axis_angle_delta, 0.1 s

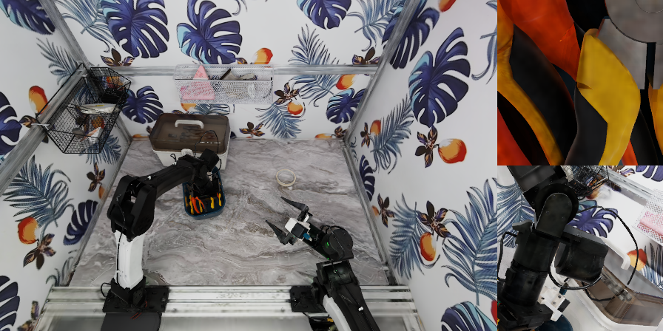R 195 -149 259, 57 81 15, 66 -56 50, 80. L 371 89 38, 6 -15 -99, 12 -98 15, 14. Camera -119 -64 882, 62 0 -79, 0 -100 0

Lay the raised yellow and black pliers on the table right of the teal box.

right position: 0.0 0.0 0.0; rotation: 0.23 0.92 -0.32 0.1; gripper: 7.9
left position: 0.1 0.2 1.4; rotation: -0.99 -0.12 0.00 0.1; gripper: 0.0
